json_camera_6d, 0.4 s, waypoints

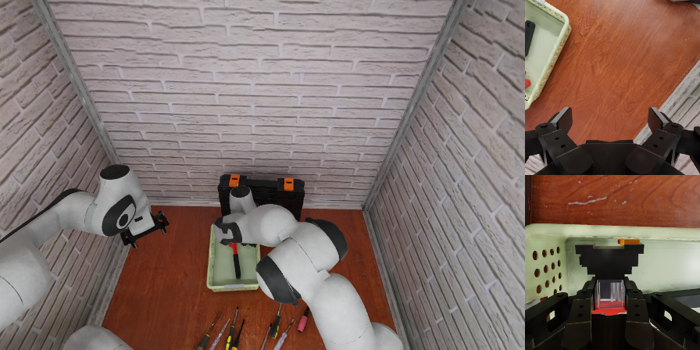R -81 284 1236, -1 69 72, 9 72 -69, 26. L -382 216 950, -2 69 72, -83 39 -40, 85. Camera 1157, 1 -69 -73
{"right": {"position": [-0.081, 0.284, 1.236], "rotation": [0.996, -0.062, 0.067, 0.091, 0.719, -0.689], "gripper": 0.026}, "left": {"position": [-0.382, 0.216, 0.950], "rotation": [0.558, 0.608, -0.565, -0.830, 0.394, -0.395], "gripper": 0.085}}

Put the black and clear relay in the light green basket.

{"right": {"position": [-0.083, 0.296, 1.259], "rotation": [0.999, -0.023, 0.043, 0.046, 0.722, -0.690], "gripper": 0.000}, "left": {"position": [-0.381, 0.216, 0.950], "rotation": [0.557, 0.607, -0.566, -0.830, 0.393, -0.396], "gripper": 0.085}}
